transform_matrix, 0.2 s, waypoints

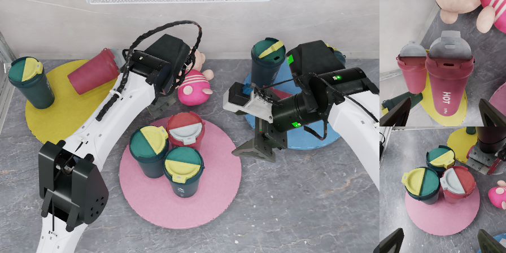R 359 -83 233, 6 74 -67, 100 -9 -1, 93. L 538 137 138, 52 36 -77, -53 -57 -63, 93. Camera -4 -6 866, 51 3 -86, 1 -100 -2
right matrix: 0.065 0.996 0.057 0.359 0.668 -0.086 0.739 -0.083 0.741 -0.010 -0.672 0.233; gripper: 0.093
left matrix: 0.671 -0.528 0.521 0.538 -0.734 -0.573 0.364 0.137 0.106 -0.626 -0.772 0.138; gripper: 0.093

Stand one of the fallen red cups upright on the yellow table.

right matrix: 0.066 0.996 0.055 0.358 0.669 -0.086 0.739 -0.083 0.741 -0.012 -0.672 0.233
left matrix: 0.659 -0.537 0.526 0.544 -0.744 -0.566 0.354 0.139 0.108 -0.625 -0.773 0.128
